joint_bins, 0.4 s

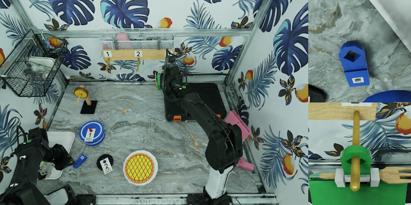R joints 25 105 98 -20 25 10, 520 -140 298, 90 -2 -44, -1 -100 2, 47. L joints 33 63 40 -59 17 -110, 182 344 85, 23 -19 -95, 68 73 2, 49. Camera -127 -58 898, 63 0 -78, -1 -100 0

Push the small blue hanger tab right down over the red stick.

128 128 128 128 128 128 131 128 129 119 138 128 127 130
